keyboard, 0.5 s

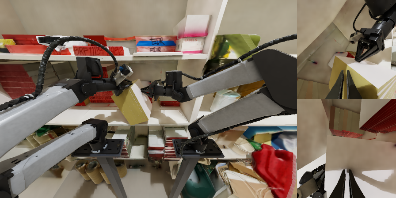R -33 207 470, -90 16 41, 22 97 10, 10. L -99 154 443, 68 19 71, 46 64 -62, 9. Camera 413, 0 49 87, 100 0 0

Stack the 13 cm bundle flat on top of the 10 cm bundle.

R> d19 f13 s10 k4 e1 l1 L> a85 f12 w21 i2 q19 j4
